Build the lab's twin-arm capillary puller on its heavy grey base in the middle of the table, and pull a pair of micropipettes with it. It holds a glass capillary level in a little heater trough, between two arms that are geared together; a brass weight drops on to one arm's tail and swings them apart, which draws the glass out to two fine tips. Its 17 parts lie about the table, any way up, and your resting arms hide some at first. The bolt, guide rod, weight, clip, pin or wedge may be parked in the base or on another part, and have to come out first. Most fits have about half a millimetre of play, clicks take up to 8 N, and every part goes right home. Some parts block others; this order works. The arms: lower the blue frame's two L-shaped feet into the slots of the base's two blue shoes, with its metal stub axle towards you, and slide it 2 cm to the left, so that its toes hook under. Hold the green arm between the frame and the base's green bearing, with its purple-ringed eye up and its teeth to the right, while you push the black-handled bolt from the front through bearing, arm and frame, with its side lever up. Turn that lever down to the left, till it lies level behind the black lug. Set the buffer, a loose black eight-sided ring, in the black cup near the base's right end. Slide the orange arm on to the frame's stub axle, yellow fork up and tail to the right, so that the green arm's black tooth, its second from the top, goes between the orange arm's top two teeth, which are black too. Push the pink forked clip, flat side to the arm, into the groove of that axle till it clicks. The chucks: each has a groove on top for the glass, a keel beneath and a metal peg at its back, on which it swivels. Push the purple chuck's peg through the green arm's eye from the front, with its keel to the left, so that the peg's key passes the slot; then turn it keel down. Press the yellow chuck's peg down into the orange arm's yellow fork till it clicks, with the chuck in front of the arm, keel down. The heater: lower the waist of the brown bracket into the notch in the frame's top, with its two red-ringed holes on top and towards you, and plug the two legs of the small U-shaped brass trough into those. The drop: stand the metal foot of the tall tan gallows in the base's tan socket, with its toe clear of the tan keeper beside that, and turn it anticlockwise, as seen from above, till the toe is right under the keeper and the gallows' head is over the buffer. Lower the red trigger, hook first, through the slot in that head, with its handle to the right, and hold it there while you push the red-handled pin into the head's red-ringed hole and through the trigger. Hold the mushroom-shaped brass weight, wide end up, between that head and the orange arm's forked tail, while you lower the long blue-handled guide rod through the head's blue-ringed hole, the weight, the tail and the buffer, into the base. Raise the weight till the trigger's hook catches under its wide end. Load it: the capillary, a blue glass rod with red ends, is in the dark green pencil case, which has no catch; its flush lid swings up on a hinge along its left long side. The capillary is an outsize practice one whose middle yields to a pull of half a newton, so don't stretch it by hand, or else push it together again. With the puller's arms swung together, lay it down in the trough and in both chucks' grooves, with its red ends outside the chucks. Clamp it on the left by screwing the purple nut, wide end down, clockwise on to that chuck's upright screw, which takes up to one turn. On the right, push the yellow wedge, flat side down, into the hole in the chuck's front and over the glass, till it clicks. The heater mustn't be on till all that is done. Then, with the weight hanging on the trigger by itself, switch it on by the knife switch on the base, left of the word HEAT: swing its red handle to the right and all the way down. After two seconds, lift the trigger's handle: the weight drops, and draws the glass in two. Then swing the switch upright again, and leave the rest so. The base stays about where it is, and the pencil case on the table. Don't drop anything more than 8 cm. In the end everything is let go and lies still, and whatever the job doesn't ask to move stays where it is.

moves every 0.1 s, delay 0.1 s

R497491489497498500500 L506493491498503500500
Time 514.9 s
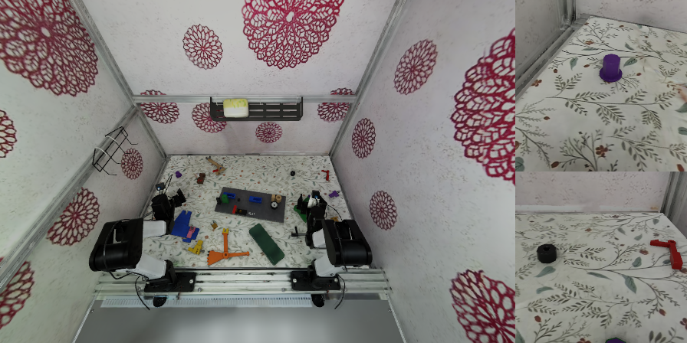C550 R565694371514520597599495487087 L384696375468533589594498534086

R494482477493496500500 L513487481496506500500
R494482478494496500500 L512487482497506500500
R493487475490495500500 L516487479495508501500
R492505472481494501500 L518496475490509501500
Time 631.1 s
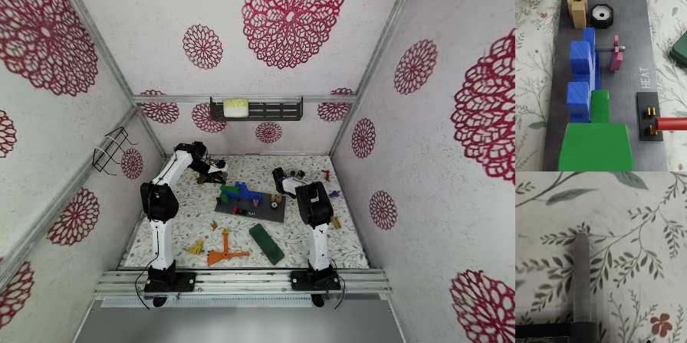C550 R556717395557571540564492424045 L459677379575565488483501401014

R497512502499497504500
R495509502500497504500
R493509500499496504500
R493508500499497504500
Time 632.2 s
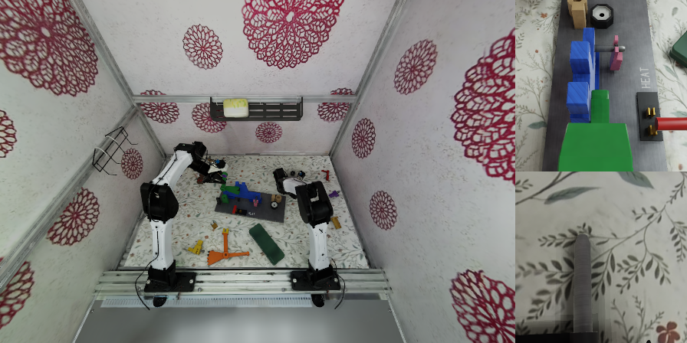C550 R557718395556572541565492424045 L459677379575565488483501401014

R495504501500498503500
R497501501
hold
hold
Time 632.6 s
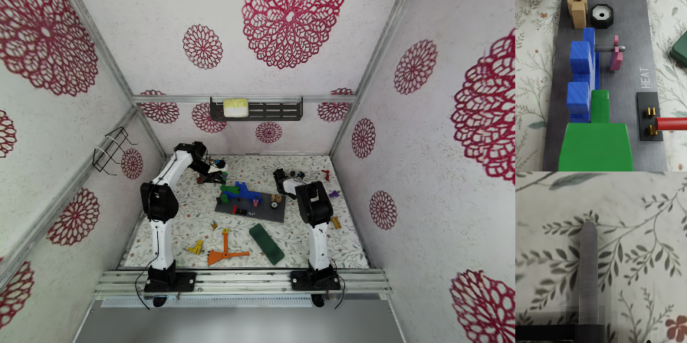C550 R555720395554574541566493425045 L459677379575565488483501401014

hold
R499500500500500500460
R499500500500500500460
R500499500500500500476
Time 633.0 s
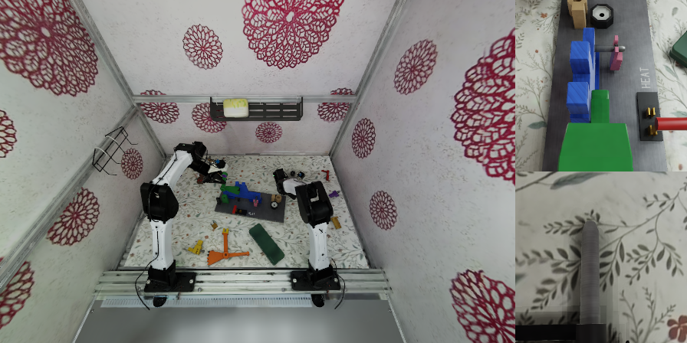C550 R555720395553574541567494426021 L459677379575565488483501401014

R500499500500500500485
R500499500500500500485
R500499500500500500485
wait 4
R499490494
R498480489
R494470484500498500490
R491460482502497501490
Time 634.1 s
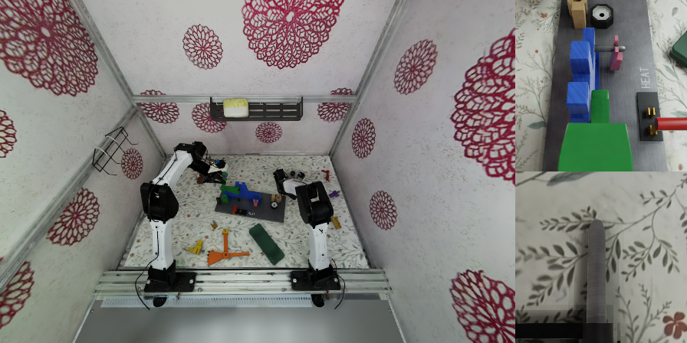C550 R556719393553575540567492426016 L459677379575565488483501401014

R481452485505495504490
R473451487506493506490
R471456489506492507490
R470460488505492507490
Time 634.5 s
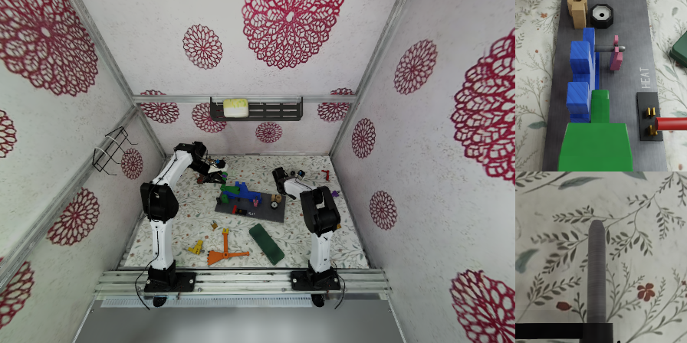C550 R551708389548575545571497429016 L459677379575565488483501401014

R470462486505492507490
R469462485505491508490
R467460484506490509490
R466460484506490509490
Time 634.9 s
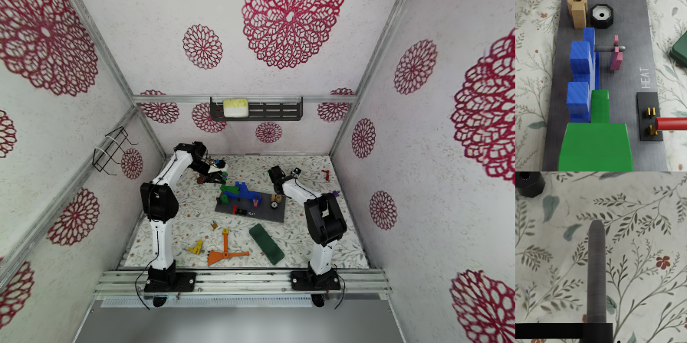C550 R541698385538577552577505436016 L459677379575565488483501401014

R465461485506490509490
R463463484506490510490
R463464484507490510490
R462463484507490511490
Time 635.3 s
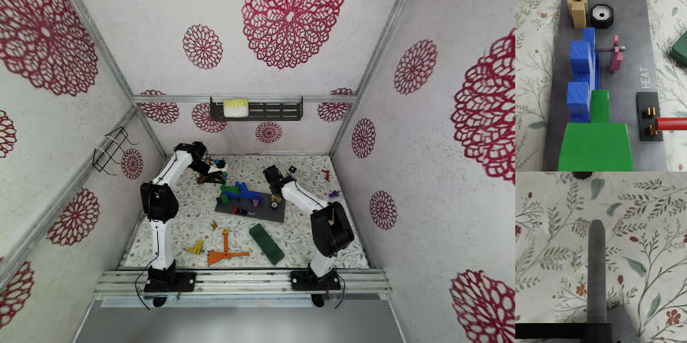C550 R529688380524577559584514447016 L459677379575565488483501401014

R461463484508490512490
R460465484508490512490
R459465485508489513490
R458467484509489513490
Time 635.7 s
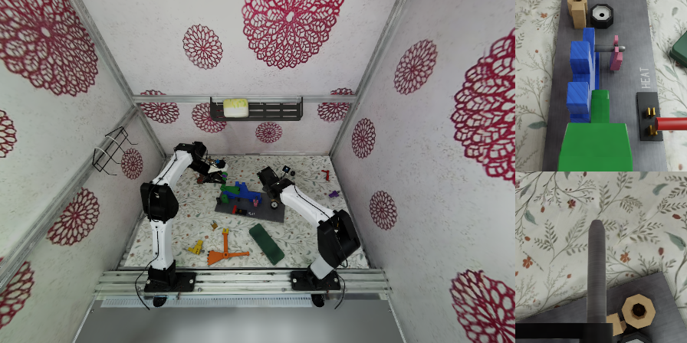C550 R517681375510576564588524458016 L459677379575565488483501401014

R457468484509489514490
R457470485510489515490
R455472486510489516490
R454474486511488517490
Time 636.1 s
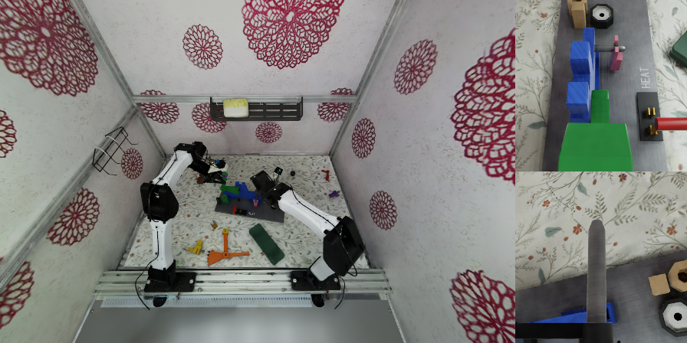C550 R507677369497574567589532469016 L459677379575565488483501401014

R454474488511489516490
R453475487511488517490
R451475488511488518490
R454476488511489518490
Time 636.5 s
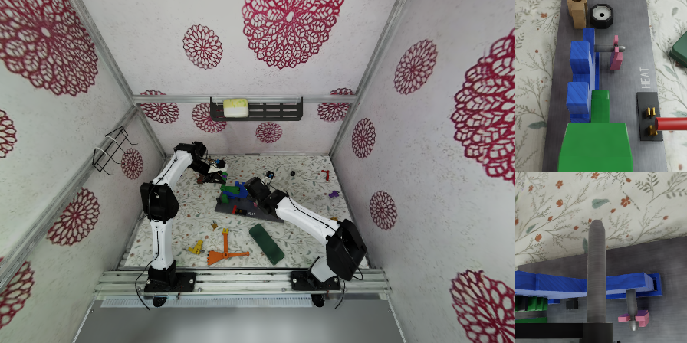C550 R495676363481570569589542482016 L459677379575565488483501401014

R456477489511490518490
R460477492511491518490
R465476494510492517490
R469475495509493516490
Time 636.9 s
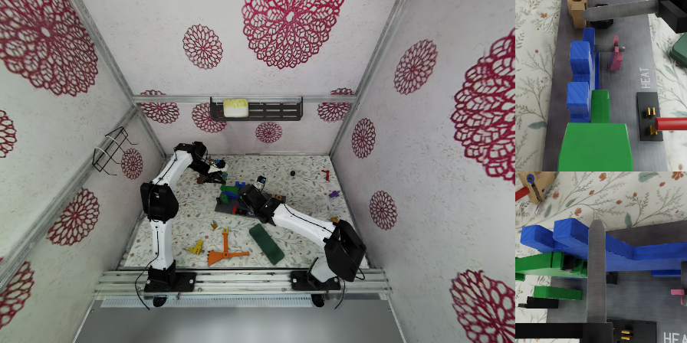C550 R484678359468565569586550493016 L459677379575565488483501401014

R473474497509495514490
R476476497508495513490
R479479497507496511490
R481481498506496510490
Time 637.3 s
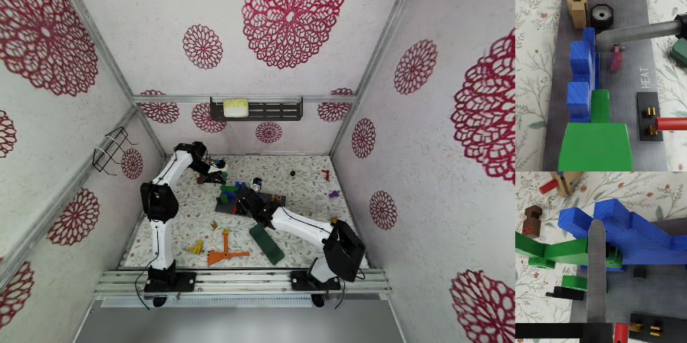C550 R479677357461560569583556499016 L459677379575565488483501401014

R481482497506496510490
R482484497506496510490
R482486497505496509490
R484485498505497508490
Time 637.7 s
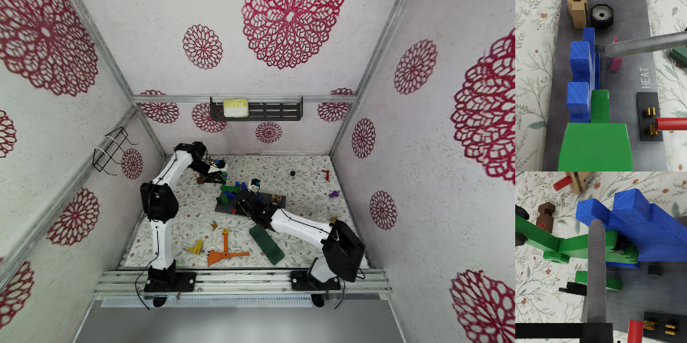C550 R476677356456557569581559502016 L459677379575565488483501401014

R486483500505498508490
R488484501504498507490
R490486501504499506490
R491487501503499506490
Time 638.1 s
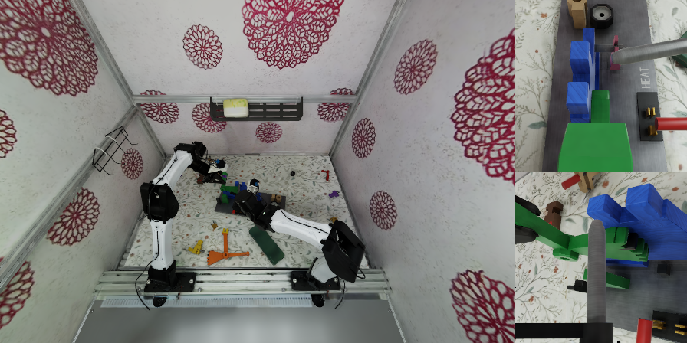C550 R475676355455556570580560504016 L459677379575565488483501401014

R491487501504499506490
R491487501503499506490
R491487501503499506490
R491487501503499505490
R491487501503499505490
R491487501503499505490
R491486501503499506490
R491486501504499506490
R491486501503499505490
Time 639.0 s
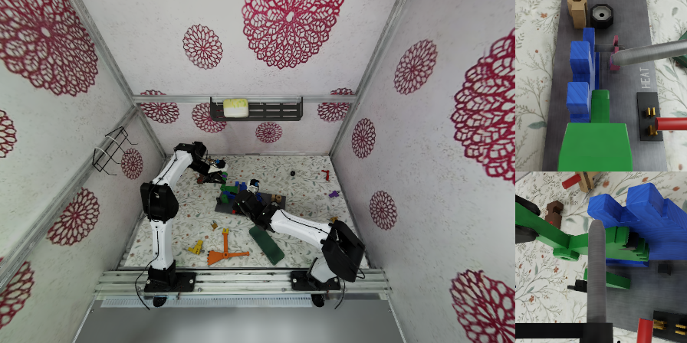C550 R475676356454555570579561504016 L459677379575565488483501401014

R492487500503499505490
R493488500503499505490
R493488500503499505490
R493489500503499504490
R493489500503499504490
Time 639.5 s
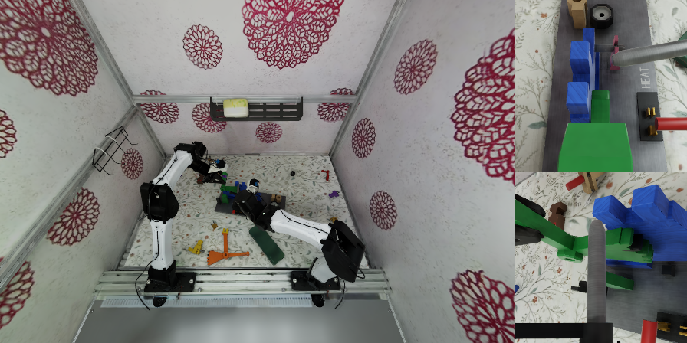C550 R474675356454555570579561504016 L459677379575565488483501401014

R493489500503499504490
R494489500503499504490
R494489501503499504490
R494489501503499504490
R494489501503499504490
R494489501502499504490
R494489501503499504490 L501503499
R494490500502499504490 L501506499
R495490500502500504490 L502506498
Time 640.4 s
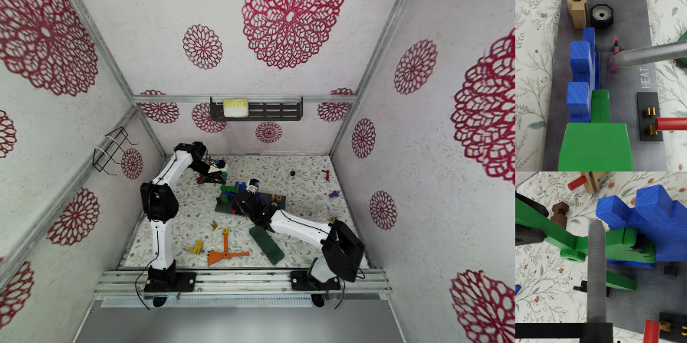C550 R474675356453554570579562505016 L459678379575565488483501401014

R495491500502500503490 L502504499
R495491500502500503490 L502501500
R495491500502500503490
R496491501502500503490 L501499500
